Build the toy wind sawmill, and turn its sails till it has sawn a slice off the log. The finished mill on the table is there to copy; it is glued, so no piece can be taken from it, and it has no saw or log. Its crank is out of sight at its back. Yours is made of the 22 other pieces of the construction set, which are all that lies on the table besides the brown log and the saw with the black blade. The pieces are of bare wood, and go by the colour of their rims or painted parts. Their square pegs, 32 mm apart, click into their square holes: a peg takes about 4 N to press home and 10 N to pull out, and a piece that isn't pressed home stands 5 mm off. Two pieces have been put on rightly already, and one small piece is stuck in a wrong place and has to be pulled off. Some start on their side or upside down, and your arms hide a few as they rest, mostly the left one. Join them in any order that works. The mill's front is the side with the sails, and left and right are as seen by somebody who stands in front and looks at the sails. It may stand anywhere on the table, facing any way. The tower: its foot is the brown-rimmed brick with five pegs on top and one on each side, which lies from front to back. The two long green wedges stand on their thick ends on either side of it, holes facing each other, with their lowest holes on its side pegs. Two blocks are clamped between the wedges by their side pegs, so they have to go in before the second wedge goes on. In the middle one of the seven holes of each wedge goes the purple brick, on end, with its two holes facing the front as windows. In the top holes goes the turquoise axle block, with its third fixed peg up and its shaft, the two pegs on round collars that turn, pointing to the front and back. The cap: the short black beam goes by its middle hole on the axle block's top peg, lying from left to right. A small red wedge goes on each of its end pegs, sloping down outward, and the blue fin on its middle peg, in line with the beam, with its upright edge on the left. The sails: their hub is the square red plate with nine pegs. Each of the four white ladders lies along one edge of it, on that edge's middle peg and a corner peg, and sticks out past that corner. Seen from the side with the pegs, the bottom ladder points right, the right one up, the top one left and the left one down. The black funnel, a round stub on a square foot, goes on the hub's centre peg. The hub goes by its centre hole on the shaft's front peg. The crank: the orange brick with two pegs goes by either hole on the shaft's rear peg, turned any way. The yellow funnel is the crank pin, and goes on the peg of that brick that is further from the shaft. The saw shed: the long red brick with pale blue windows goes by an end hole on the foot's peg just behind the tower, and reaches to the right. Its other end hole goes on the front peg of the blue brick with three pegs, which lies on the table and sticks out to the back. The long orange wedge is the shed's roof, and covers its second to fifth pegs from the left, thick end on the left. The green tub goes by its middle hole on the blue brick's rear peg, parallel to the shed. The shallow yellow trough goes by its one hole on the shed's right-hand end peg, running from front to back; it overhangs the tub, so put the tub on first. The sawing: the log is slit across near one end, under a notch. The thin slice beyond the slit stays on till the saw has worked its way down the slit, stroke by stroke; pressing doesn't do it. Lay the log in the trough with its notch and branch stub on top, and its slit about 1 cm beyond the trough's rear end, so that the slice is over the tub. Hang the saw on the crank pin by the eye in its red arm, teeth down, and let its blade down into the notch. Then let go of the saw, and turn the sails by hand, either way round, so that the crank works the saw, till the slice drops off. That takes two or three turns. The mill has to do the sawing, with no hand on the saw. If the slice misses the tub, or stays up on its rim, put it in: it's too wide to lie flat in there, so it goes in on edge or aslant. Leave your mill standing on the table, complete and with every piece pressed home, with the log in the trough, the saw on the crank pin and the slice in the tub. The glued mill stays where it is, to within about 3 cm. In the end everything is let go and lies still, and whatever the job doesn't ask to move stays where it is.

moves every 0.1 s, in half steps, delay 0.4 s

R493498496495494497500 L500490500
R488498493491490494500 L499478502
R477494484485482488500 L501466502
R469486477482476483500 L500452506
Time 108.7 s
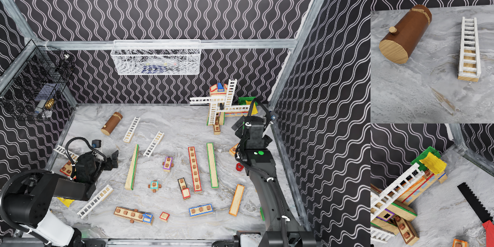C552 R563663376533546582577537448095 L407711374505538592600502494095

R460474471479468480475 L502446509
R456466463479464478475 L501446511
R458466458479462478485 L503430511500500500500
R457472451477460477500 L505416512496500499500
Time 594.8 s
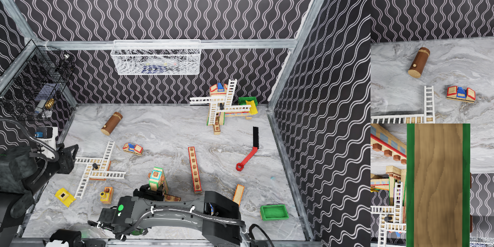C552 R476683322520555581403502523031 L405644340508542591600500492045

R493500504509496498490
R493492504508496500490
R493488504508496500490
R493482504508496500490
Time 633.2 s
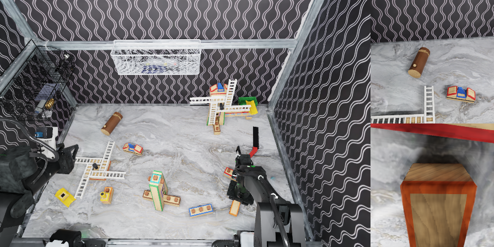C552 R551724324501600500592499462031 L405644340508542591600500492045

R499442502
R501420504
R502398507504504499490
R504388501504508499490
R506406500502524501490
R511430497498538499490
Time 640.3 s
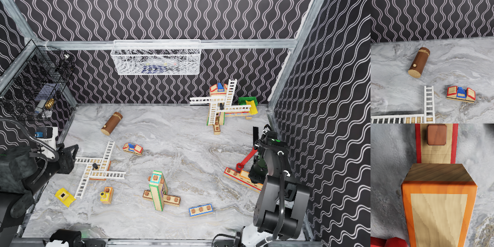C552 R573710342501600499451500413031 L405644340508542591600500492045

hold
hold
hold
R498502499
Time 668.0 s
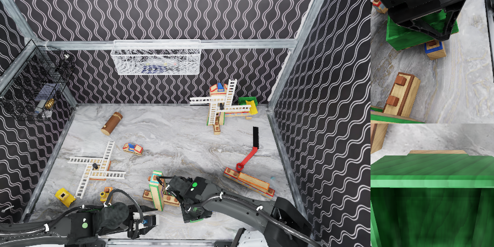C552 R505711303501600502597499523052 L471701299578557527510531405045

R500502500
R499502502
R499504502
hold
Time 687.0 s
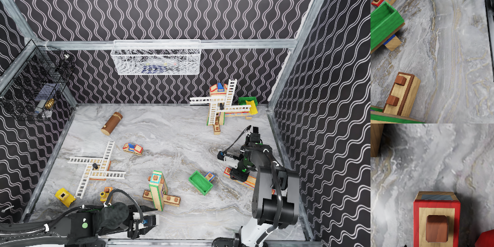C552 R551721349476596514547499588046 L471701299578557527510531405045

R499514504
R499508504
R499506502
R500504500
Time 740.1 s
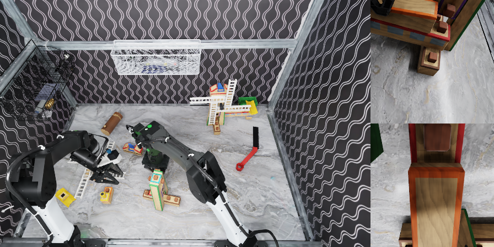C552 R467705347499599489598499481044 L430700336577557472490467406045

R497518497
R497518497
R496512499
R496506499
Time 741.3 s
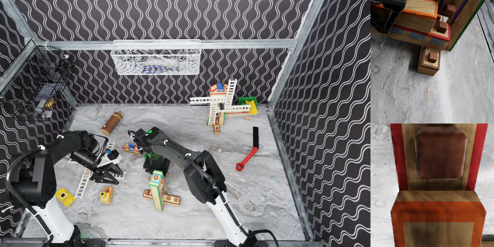C552 R467714347500599489598498481044 L430700336577557472490467406045

R499486502
R499490502
hold
hold
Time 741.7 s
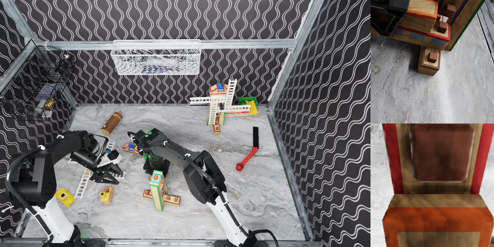C552 R467715346500599489598498481044 L430700336577557472490467406045

R502502501499500498460
R502502501499500498460
R502502501499500498469
R502502501499500498469
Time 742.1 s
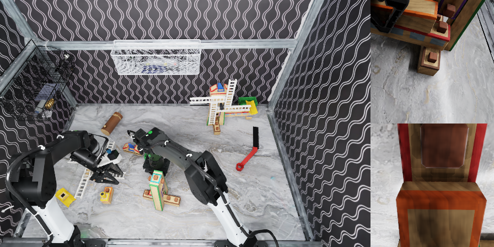C552 R467713346498600491598500481044 L430700336577557472490467406045

R502502501499500498469
hold
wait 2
R500506500
R500506500
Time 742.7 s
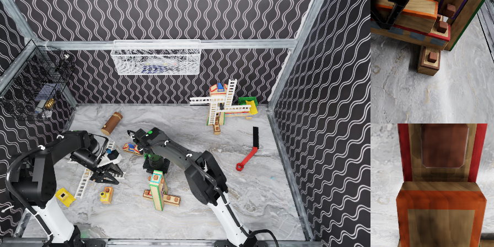C552 R467713346498600491598500481032 L430700336577557472490467406045

R500504500
hold
hold
hold
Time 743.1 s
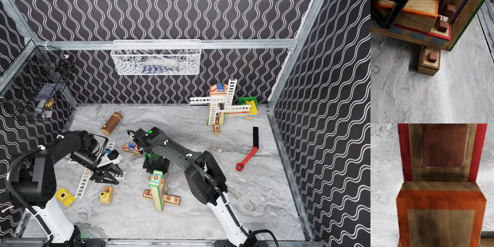C552 R467712346499600490598499481032 L430700336577557472490467406045

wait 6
R502506501
R504510501
R504514501501500498490
R505518503501500496490
R505522503
R507524504500500494490
R507528504500500494490
R509530506500500492490
R511530505500506494490
R516530502500512494490
R520530501500516494490
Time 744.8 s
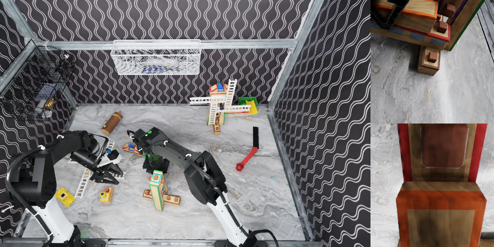C552 R467713346500600490598498481032 L430700336577557472490467406045

R523530500500522494490
R521528497500520494490
R519528497498520493490
R513526499498510493490
R508526502498500493490
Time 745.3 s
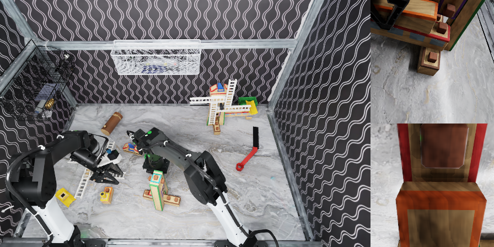C552 R467713346500600491598499480032 L430700336577557472490467406045

R501524502498492493490
R497524505498484493490
R494526507498478493490
R492526508500474494490
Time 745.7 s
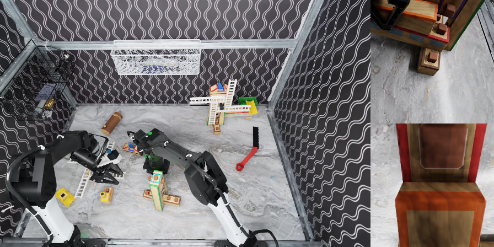C552 R467713346499600492598499479032 L430700336577557472490467406045

R494528507501476496490
R497530505501480498490
R503530503501492498490
R508530502501500498490
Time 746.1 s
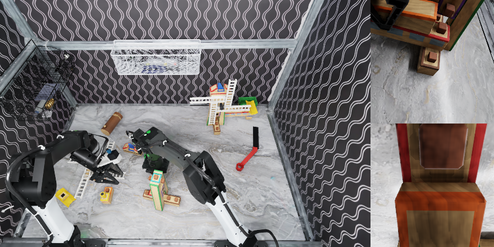C552 R467713347501599490598497482032 L430700336577557472490467406045

R512530501501506498490
R517530498501514498490
R519530499501518498490
R521526497499520496490
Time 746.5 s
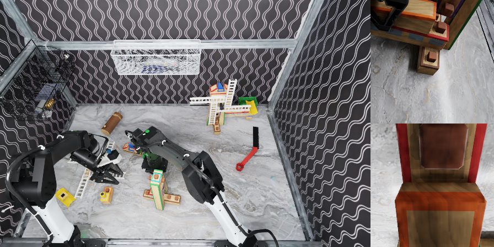C552 R466713347502600490599496485032 L430700336577557472490467406045

R518526496497516495490
R514524495495510495490
R509524496496506493490
R507524498496502493490
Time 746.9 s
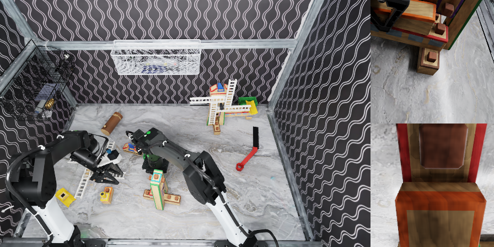C552 R467714347500600492599498484032 L430700336577557472490467406045

R509524498496502493490
R510524501497504495490
R510524501497504495490
R510524501497504495490
R510524501497504495490
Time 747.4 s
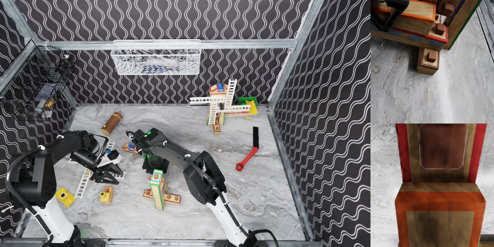C552 R467714347501600492599498483032 L430700336577557472490467406045

R509524498497504495490
R509522498497502495490
R507522498497502495490
R507522498497502495490
R507522498
R507522498
R507522496497502495490
R507522498497502495490
R507522496497502495490
R507522498497502495490
R507518498
R504512499499502498490
R502508499
R500502500500500500490
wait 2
R502504501500500500515
R502504501500500500515
R500504500500500500514
R496494501
R493482502
R493480502
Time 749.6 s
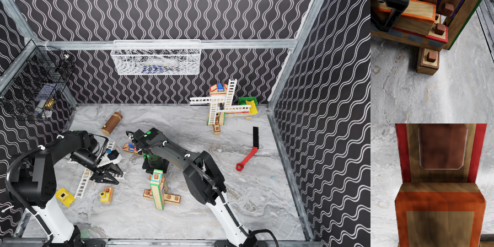C552 R467714347501600492599497483038 L430700336577557472490467406045

R496476501
R496470501
R498464501
R498458501
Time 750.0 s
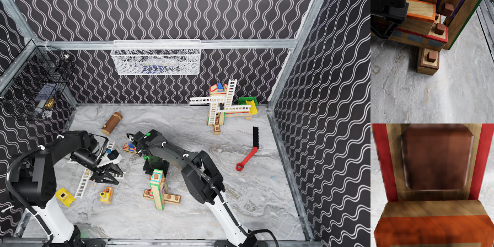C552 R467717347503600491598495483045 L430700336577557472490467406045

R497454503
R497452503
R498452501
R500454500
R502456499
R502458499
R505460497498500499500
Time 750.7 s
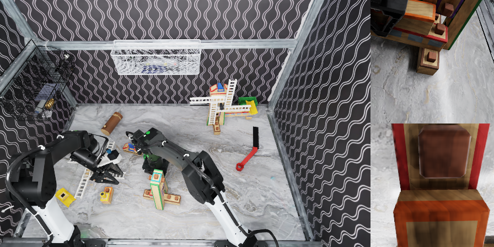C552 R467714347502600491598496483045 L430700336577557472490467406045

R505460495
R504456499
R504456499498500499500
R504466499
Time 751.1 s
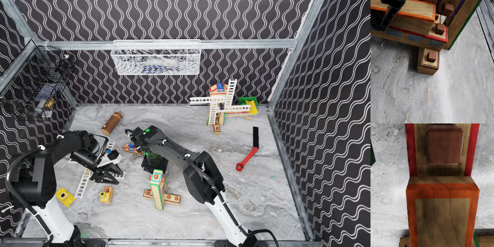C552 R466710348502600492598497483045 L430700336577557472490467406045

R507486496
R510500492495500497500
R507502496
R507502498
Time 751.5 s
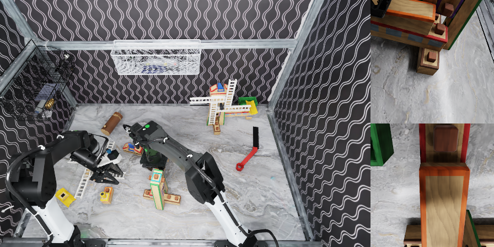C552 R466704348500600494599499483045 L430700336577557472490467406045

R507502498
R505502497
hold
hold
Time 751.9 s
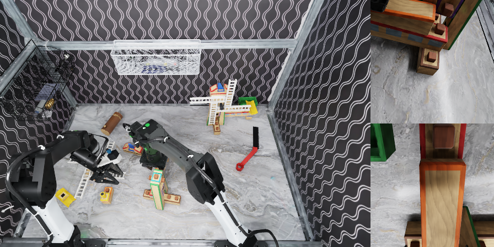C552 R466703348500600493599499483045 L430700336577557472490467406045

hold
L484494504499498504500
L469486506500496508500
L447492506499488520500
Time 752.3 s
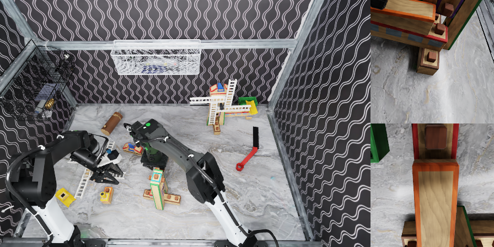C552 R467703348501600492598498482045 L430700336577557472490467406045

L429500504498484531500
L418508497498480539500
L413516493496478545500
L411522491496476547500
L409526490495474548500
L409526490496472547500
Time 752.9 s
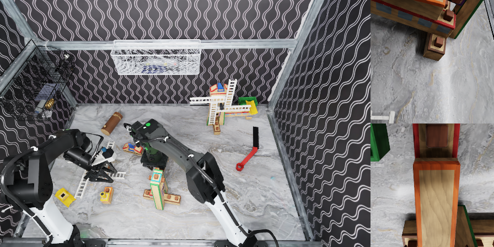C552 R467703348501600492598498482045 L423699338574563477500466406045

L409524492496470547500
L409522492496470547500
L409520492496468547500
L409518490496468545500
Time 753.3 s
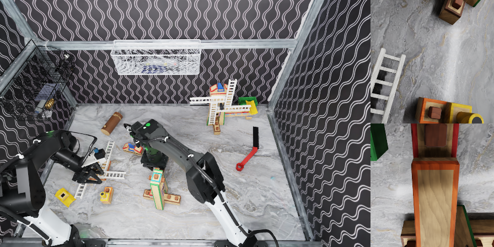C552 R467703348501600492598498483045 L410701337562577486519467408045

L408516488496466545500
L409514486498464545500
L409510484498464545500
L410508482499464543500
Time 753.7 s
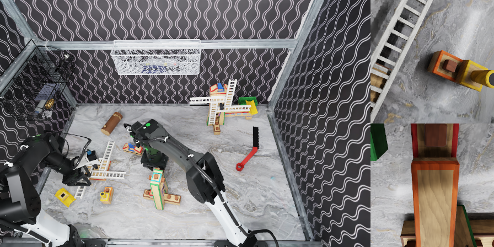C552 R467703348501600492598498483045 L398702335547588492540471413045

L410506482499462543500
L412506481499462543500
L420504481500466539500
L437502487500474531500
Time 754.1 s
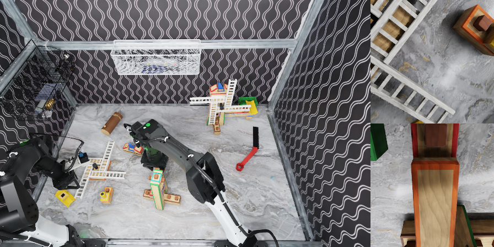C552 R467703348501600492598498483045 L386703332530595498560479423045

L444506491500478529500
L450508493500480525500
L455510492500480523500
L464512496503486519500
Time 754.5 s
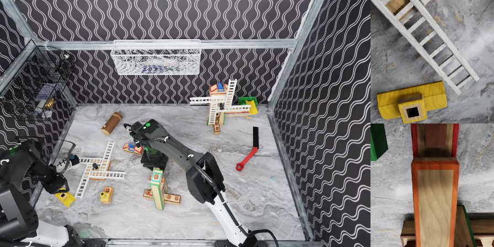C552 R467703348501600492598498483045 L376703328516599500574488433045

L475516502504492516500
L482518506503496511500
L483520508504496509500
L483520510504498507500
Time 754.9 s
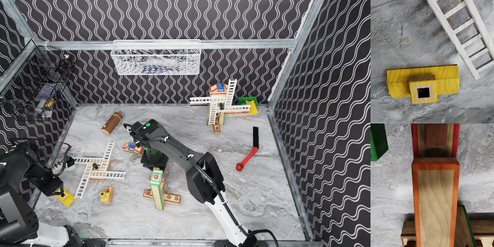C552 R467703348501600492598498483045 L370704326505600499581495442045

L485522508504498507500
L485516508502498507500
L486512507502498507500
L486508507502498507500
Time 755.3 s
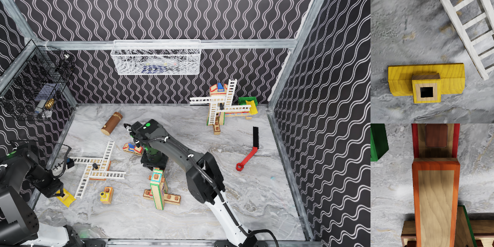C552 R467703348501600492598498483045 L369706325503600500582497443045

L488508507500498506500
L488508505500498506500
L488508505500498506500
L491508504
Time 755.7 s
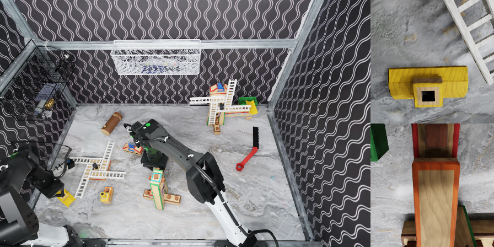C552 R467703348501600492598498483045 L369708326502600501583498444045

L493508502
L496506501
hold
hold
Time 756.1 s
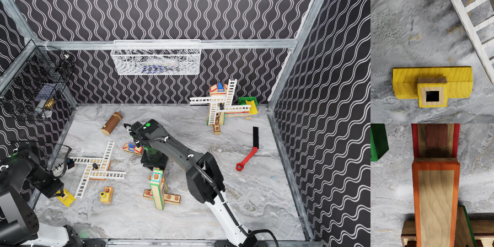C552 R467703348501600492598498483045 L368708326501600501583500444045

hold
hold
L501506498
L500512500
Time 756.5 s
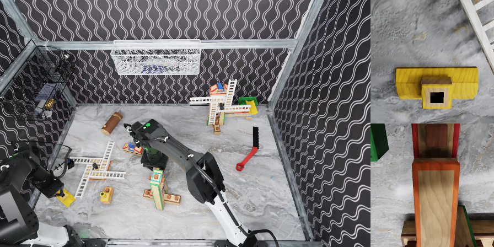C552 R467703348501600492598498483045 L367709326499600501583501444045

L500518500
L498520501
L497520503
L497520503
L497522503
L498522501
